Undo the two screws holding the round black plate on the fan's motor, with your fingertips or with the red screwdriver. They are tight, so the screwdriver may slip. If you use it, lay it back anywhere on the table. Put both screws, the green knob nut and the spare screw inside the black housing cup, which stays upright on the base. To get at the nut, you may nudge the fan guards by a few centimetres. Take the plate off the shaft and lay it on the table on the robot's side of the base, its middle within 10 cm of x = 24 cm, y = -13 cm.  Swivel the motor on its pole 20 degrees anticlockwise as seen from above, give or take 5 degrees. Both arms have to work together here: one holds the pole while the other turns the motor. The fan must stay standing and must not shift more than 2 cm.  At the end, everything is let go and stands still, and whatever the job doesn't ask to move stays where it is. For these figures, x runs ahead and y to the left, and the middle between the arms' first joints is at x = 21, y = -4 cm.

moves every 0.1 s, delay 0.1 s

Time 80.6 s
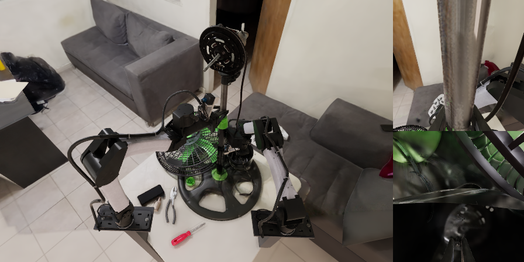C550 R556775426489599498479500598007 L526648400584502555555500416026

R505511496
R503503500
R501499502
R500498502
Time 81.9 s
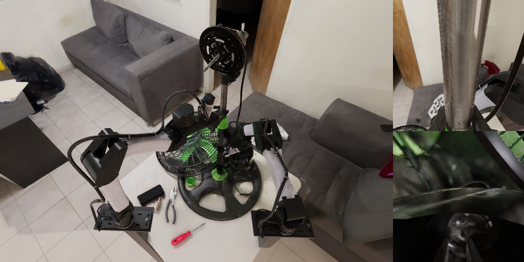C550 R558778426490599497479501598018 L526648400584502555555500416026

hold
R499489497
R498479496
R496461498
R494441506
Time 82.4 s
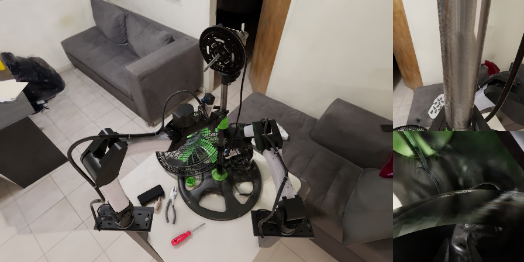C550 R559778421491599492479506597018 L526648400584502555555500416026

R497426514507501500500
R500423514509501500500
R513425507510501500500
R526429501512501501500
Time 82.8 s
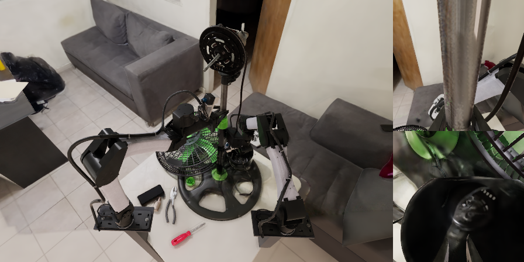C550 R560755422491600499479499598018 L526648400584502555555500416026

R533430496514500503500
R536428495515499505500
R528426490516496507500
R520425488517494510500
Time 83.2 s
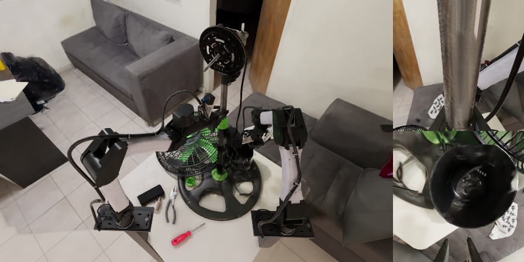C550 R574734419488599512481486597018 L526648400584502555555500416026

R511425484518493510505
R505425483518492510505
R499424482518492509500
R494424480518493508500
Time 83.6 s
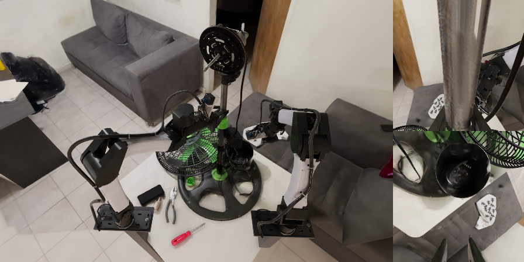C550 R578710414480593530479466592022 L526648400584502555555500416026

R489426478517494507500
R485427476517494505500
R481429476516495504505
R478430475515496503505
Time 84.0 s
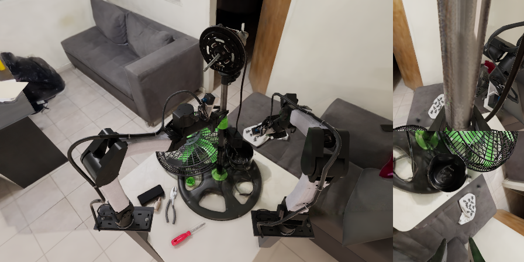C550 R576689407477587543477452585024 L526648400584502555555500416026

R474433475514497502500
R470434474514498502500
R470433474515500502500
R472430475516502501500
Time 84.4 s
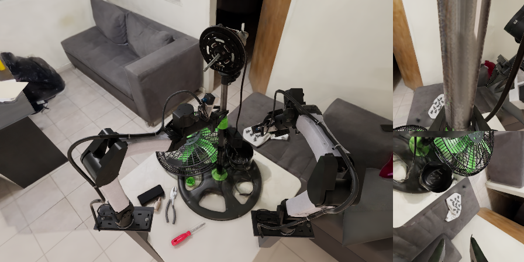C550 R568670398474581553473441576026 L526648400584502555555500416026

R472427476518502502505
R473427475519503502505
R474429473520503504500
R475429471521504506500
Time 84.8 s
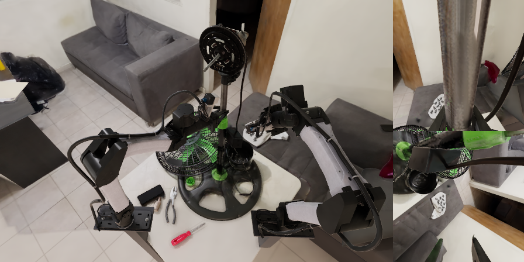C550 R557649389473570566470428563030 L526648400584502555555500416026

R475430471522503508500
R475430472523502510500
R475432476523501512500
R476434479523500514500
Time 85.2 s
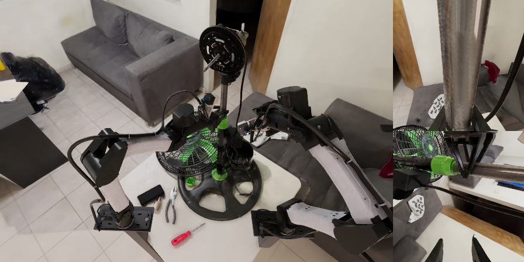C550 R544627379462547580474412539030 L526648400584502555555500416026

R475437482522499514500
R474440483522497515500
R471440485521497515500
R469442485520496514500
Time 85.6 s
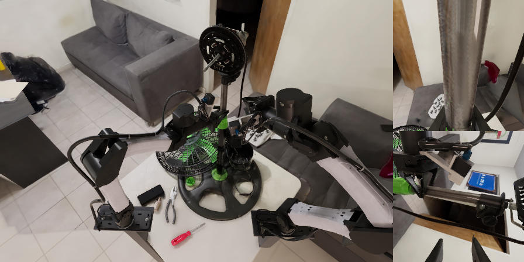C550 R530608374449519584486402513030 L526648400584502555555500416026

R466444487519497513500
R463443490518498511500
R461444493516500509500
R460445495514502508500
